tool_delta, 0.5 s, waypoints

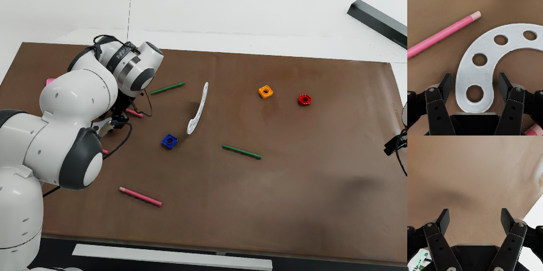R 585 771 388, 0 100 0, 93 0 37, 76. L -351 917 556, -59 71 -38, -54 0 84, 67. Camera 929, 1 87 48, 100 -1 0

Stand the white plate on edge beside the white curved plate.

R500500500500500500501 L501500500500500500460
